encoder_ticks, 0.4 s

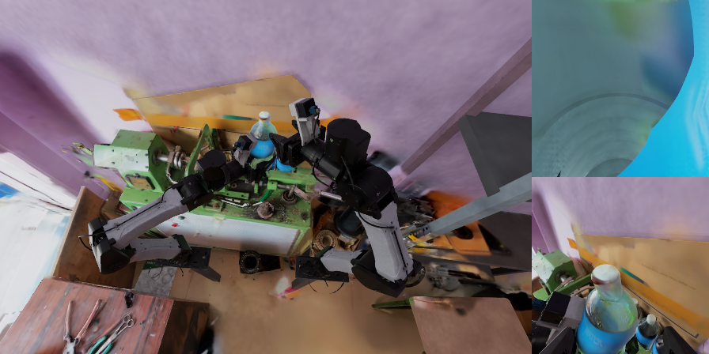R joints 42 73 117 -58 1 0, 234 -72 616, 73 64 -23, 66 -75 0, 71. L joints -48 66 61 -1 -1 -1, 271 -18 460, 68 -73 -10, -73 -68 0, 71. Camera -149 -46 1033, 51 2 -86, 8 -100 2
2531,2877,3385,1391,2058,2048,71,1502,2794,2740,2038,2039,2042,71

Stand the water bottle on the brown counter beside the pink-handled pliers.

2453,2761,3241,1354,2108,2063,81,1522,2721,2831,1880,2029,2042,30
